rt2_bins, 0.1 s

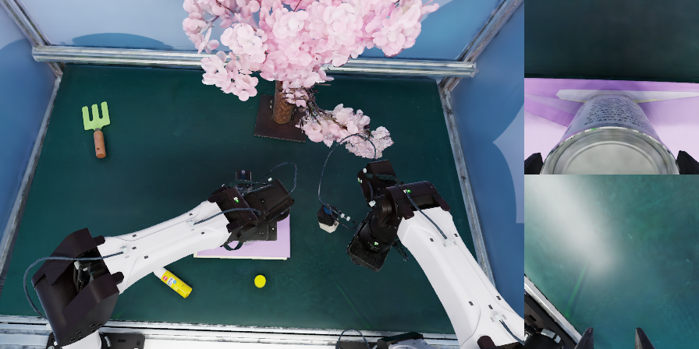R 202 -243 111, -12 6 -99, 84 -52 -13, 31. L 268 2 58, 26 1 -97, 5 -100 0, 94. Camera 41 -32 843, 42 0 -91, 4 -100 2

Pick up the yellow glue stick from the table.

0 128 128 128 128 128 128 173 128 128 136 128 128 128 0
